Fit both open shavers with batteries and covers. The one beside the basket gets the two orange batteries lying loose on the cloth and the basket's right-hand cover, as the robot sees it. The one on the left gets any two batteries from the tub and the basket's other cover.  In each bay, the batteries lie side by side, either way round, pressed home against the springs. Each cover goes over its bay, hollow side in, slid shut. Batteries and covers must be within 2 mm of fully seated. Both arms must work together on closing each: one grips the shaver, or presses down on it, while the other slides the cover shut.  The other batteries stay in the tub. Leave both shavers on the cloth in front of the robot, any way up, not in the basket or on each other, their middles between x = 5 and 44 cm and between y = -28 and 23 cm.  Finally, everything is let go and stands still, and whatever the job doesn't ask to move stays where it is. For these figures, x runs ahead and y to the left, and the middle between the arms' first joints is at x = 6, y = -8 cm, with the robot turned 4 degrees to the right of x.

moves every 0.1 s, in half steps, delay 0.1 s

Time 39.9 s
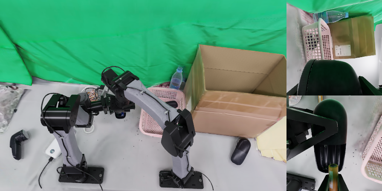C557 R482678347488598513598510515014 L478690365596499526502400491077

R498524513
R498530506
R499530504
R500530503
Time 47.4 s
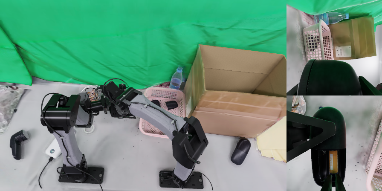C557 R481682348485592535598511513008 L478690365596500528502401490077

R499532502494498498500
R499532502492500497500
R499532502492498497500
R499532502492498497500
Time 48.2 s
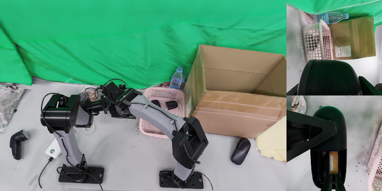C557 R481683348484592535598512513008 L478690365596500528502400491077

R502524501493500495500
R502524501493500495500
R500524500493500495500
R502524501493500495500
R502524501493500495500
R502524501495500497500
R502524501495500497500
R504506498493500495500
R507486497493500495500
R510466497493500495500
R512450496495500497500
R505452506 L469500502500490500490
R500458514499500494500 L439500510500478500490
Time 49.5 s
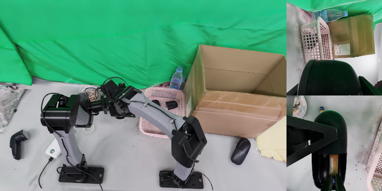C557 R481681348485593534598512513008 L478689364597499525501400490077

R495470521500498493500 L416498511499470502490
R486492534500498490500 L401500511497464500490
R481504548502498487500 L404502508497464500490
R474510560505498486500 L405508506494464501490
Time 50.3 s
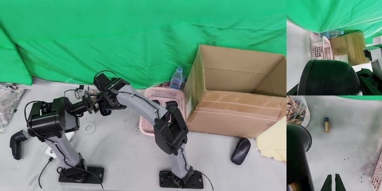C557 R472685359489593534599506514008 L455684366588498547505401487077

R486502551510500490500 L427518509490472497490
R490510542508498489500 L429518513488472496490
R487508542513498489500 L426518518488472496490
R478514548513498489500 L405514526489464495490
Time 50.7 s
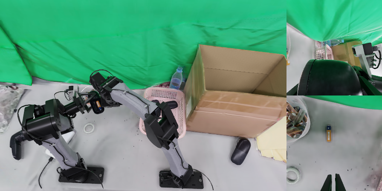C557 R468691366493593536599502514008 L443684367582498558506401487077

R483508537511498491500 L424512524492470497490
R483514534511498491500 L423510529492470497490
R487514532513498492500 L418512532491468496490
R483516537515498493500 L407512534491466496490
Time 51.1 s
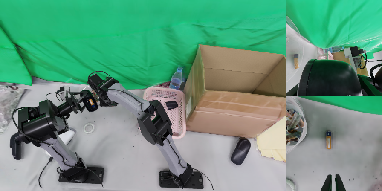C557 R465697370497593537599497515008 L433683369575498566508401488077

R484516536515498493500 L414514532491466496490
R484514533515498493500 L438520525490474493490
R484508533513498495500 L459524520490478493490
R484502530513498495500 L466524520490480493490
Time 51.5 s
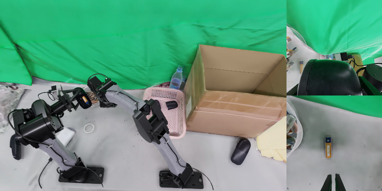C557 R464704373500592540599494514008 L425681371570498571509401488077

R484498526512496494500 L467524518492482494490
R485494524511496495500 L467524518492482494490
R486492520511496495500 L467524518491482496490
R486492520511498495500 L470522518491482496490
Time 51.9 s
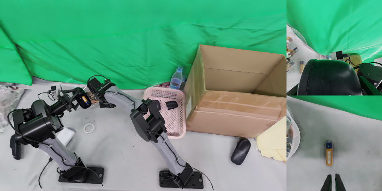C557 R463708375502591541599492515008 L424682372569498572508401489077

R486492520511498495500 L478518514494486498490
R486492517510498497500 L489512509497492498490
R488488514510496497500 L495508504
R487482511510496497500
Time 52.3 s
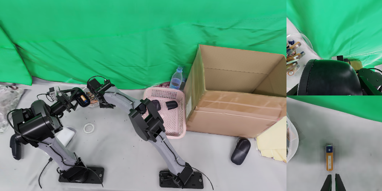C557 R463710377502591542599491514008 L421684373564499577507400493077

R489482509508496496500 L501496498
R493482507507498497500 L501494498
R493482507505498496500 L501494498
R493482507505498496500 L503494500
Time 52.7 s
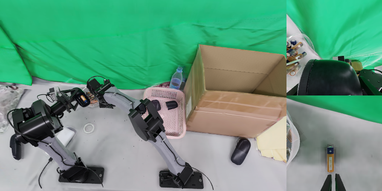C557 R462710377502590543599491514008 L421685374564499577506400494077

R494484505505498496500 L504496498
R502492497 L504496498
R506500495 L504496498
R507500497 L504496498
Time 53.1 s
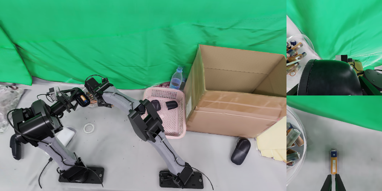C557 R460707379501588547598491515008 L421685374564499577507400494077

R507502497 L504498498
hold
hold
hold
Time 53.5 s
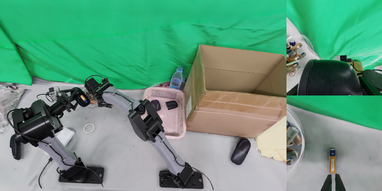C557 R461707378502589546598489515008 L421684374564499577507400493077

hold
R503512507500500500519
R505526513500500500519
R504538518500500500510
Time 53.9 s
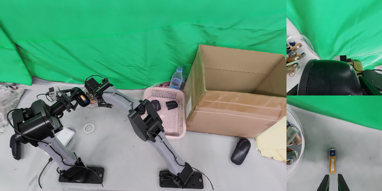C557 R461708378503589546598489516020 L421684374564499577507401493077

R501548516
R501542516
R502536518
R504532518
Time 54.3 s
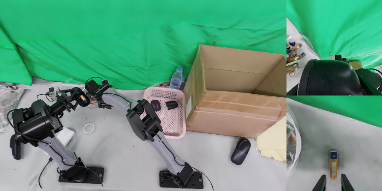C557 R460712379503589546598488517025 L421684374564499577507401493077

R504532518
R504534518
R506534516
R506534516
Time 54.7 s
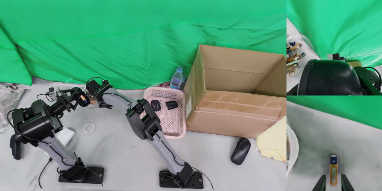C557 R460714381503589546598488517025 L421684374564499577507401493077

R505530513
R505524511
R504520508
R503520507
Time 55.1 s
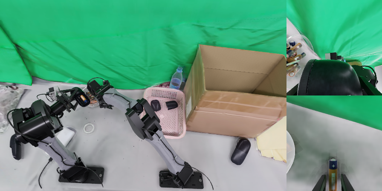C557 R460716382503589546598488517025 L421684374564499577507401493077

R504520505
R504516505
R500512503
R499506502
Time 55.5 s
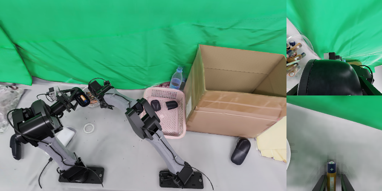C557 R461718383503588547598488516025 L421684374564499577507400493077

R500506497
R499506494
R501504496
R501504496
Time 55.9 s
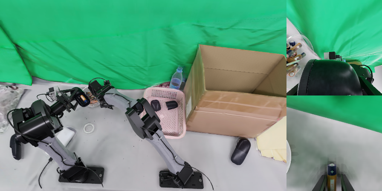C557 R461718383503588547598489516025 L421684374564499577507400493077

R501504496
R501504496
R501504496
R501504496
R501504496
R501504496497498500475
R501504496497498500475
R505502496498500499487
R505502496498500499487
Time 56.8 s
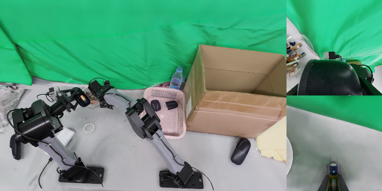C557 R460718383502588547598490516014 L421684374564499577507400493077

R505502496498500499487
R505502496
R505502496
R505474496
R505446496
R506418485502498501490
R510394475505498503490
R508372471510498510490
R509348470517500514490
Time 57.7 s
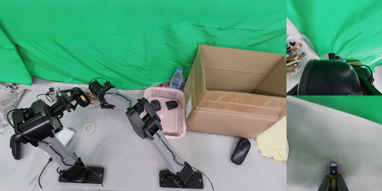C557 R463717380504590543598488517014 L421684374564499577507400493077

R499358484520500517490
R499358484522500518490
R502364477520500517490
R499386477517500514490
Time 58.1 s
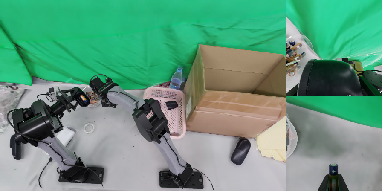C557 R466705376501589545598491517014 L421684374564499577507400493077

R497372476520502517490 L524496497500508500490
R501364471522502518490 L549492493500514500490
R508354464522502521490 L569488490500522500490
R506368475520504520490 L556484491502518501490
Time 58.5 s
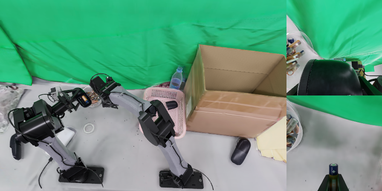C557 R468696372498588547598493519014 L425685373566499575506400494077

R510374468522504521490 L560474489503520502490
R513384458522506521490 L569472485503522502490
R515392452520504520490 L576474486503524502490
R512394445527506524490 L585482484502528501490
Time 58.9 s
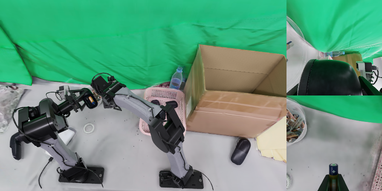C557 R471687365494587549598496519014 L435684372574499567505400493077

R519404440529506528490 L583488483502530501490
R516418450530508526490 L568490484502526501490
R510422458532508530490 L570496484502524501490
R505426462534510532490 L575504485502524501490
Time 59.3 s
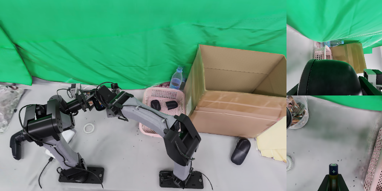C557 R477684353490586551598499521014 L448683370583499556504400492077

R507434459532510530490 L578508484502524501490
R497426480531510529490 L578518484502524501490
R488422506529510528490 L570526488502520501490
R485424521527512524490 L565528492504518501490
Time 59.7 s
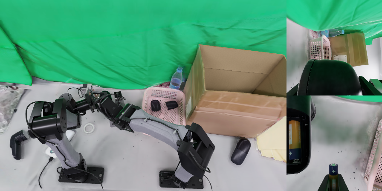C557 R480684344486583554598503521014 L461685367590499543503400493077

R488430521524510522490 L541516497508510503490
R490432517520510520490 L534506500510508503490
R487430515522508521490 L533496502510508503490
R485434514519506521490 L538498502510510503490
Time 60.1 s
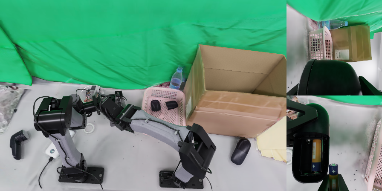C557 R480682345486581558598504519014 L469689365594500534502400495077

R483450510514504518490 L534498504509508501490
R491472509507502507490 L525496510509504501490
R497490505 L520494514512502501490
R498496503 L518490516512502501490
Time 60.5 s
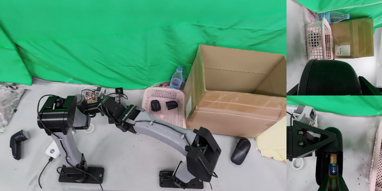C557 R478675346481575564598511517014 L474690363596500528502400496077

L517490517512502501490
R501504498 L516490519512500501490
R501508498 L513490519512500501490
R502508497 L509490519510498500490
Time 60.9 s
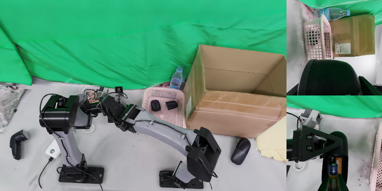C557 R478674347480574565598512517014 L477691362597500525501400495077

R504508498 L505488521512496501490
R504508498 L502488521510496500490
R502510497 L502488521510496500490
R502508497 L502488521510496500490
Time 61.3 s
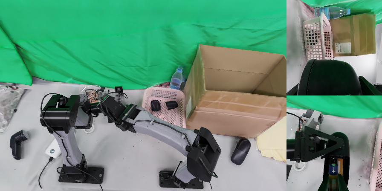C557 R478674347480574564598512517014 L478691362597500524501400494077

R501508498 L500488520509496501490
R501506498 L500490517507496500490
R500506500 L500494510
L501496506
